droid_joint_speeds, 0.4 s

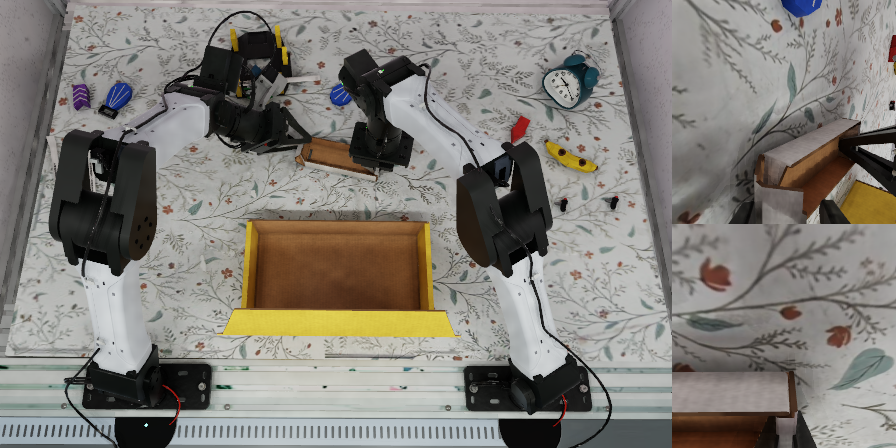R joints 30 138 116 -73 -3 43, 383 -71 16, -7 0 -100, -21 -98 2, 8. L joints -14 127 85 -27 47 -19, 427 74 39, 7 -77 -63, -11 -63 76, 34. Camera -6 11 867, 31 -1 -95, 1 -100 1

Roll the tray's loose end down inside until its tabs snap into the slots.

[0.00, 0.00, 0.00, 0.00, 0.01, 0.01, 0.99, -0.04, 0.00, -0.01, 0.02, 0.01, 0.00, 0.63]
